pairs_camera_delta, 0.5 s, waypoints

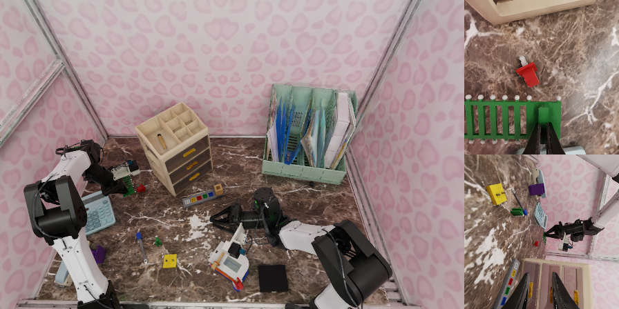R -52 211 811, -96 11 24, -25 -71 -66, 28. L -411 136 980, 33 52 78, 48 62 -62, 9. Camera 912, -1 -63 -77

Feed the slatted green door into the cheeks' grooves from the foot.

R: position x=+0 y=-1 z=+0 rotation rx=+0.2 ry=-0.1 rz=+0.1 grip=+1 | L: position x=+35 y=+13 z=-64 rotation rx=+3.5 ry=+6.3 rz=+3.6 grip=-9
